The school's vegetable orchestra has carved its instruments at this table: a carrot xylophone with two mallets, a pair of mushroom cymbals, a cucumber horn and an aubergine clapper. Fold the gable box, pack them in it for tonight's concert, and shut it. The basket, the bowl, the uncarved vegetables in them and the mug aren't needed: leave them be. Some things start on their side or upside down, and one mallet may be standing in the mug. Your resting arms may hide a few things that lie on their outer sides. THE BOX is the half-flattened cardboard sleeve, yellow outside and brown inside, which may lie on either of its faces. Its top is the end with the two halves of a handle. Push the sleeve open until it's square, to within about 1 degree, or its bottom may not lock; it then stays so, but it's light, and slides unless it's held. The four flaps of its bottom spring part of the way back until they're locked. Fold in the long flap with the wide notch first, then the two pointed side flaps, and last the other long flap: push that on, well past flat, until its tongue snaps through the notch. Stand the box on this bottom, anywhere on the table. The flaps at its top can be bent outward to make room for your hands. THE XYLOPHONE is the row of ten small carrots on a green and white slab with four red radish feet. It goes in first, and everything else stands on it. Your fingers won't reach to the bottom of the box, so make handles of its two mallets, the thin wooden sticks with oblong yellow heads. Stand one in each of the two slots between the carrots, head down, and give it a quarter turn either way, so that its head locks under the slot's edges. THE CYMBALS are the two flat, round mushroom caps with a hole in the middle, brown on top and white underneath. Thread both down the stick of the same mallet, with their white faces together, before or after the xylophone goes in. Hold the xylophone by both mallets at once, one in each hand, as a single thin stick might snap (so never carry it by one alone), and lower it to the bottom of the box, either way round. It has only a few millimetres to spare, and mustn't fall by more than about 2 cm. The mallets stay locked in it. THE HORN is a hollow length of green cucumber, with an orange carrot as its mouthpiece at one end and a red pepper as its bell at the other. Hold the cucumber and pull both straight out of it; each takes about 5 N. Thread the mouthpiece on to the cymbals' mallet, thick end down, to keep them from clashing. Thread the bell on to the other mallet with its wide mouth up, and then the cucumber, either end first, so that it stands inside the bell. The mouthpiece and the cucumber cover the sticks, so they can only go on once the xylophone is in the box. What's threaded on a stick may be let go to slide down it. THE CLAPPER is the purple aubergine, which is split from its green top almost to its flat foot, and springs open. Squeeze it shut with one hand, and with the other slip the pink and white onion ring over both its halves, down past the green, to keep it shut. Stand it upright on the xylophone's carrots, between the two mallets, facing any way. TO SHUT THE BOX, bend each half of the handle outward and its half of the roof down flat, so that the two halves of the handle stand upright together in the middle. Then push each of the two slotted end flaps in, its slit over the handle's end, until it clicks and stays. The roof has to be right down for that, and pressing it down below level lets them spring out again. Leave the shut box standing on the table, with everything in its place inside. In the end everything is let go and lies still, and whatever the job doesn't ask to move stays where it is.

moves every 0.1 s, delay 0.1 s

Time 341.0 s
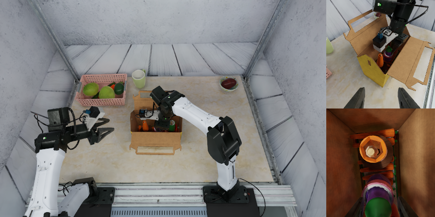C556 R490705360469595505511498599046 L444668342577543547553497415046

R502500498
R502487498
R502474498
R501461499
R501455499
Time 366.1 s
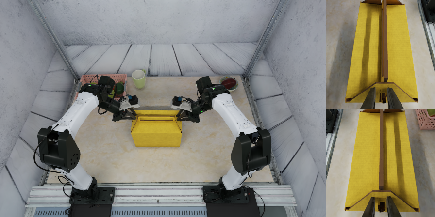C556 R513685359429570498501503600017 L464686362572569495498495400018

R521472498503501498500 L478474499
R523472496 L476475497
R522473493 L477478494
R515483491 L484489492497501501500
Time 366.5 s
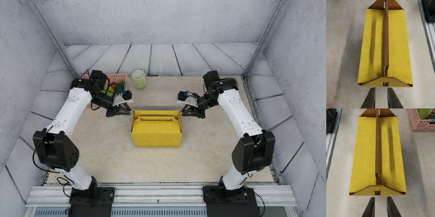C556 R520677361429571502503500600017 L458677364572570500500500400018

R508493491 L492497493496502501500
R502501491498498499500 L497504493496502500500
R500501494 L498504496
R500500496 L499503498
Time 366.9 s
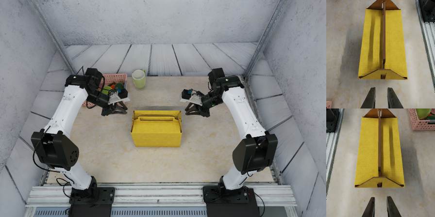C556 R522674360430571502502500600017 L456674363571570498499499400018

R500500497 L499503498
R500500497 L499503499
L499503499
L499503500
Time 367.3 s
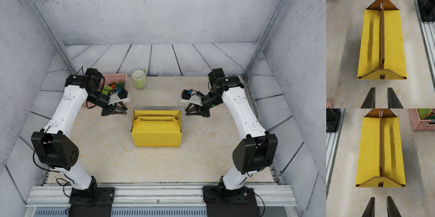C556 R522674359430571501502501600017 L456674362572570498498499400018

L499503499
L500502499
L500502499
hold
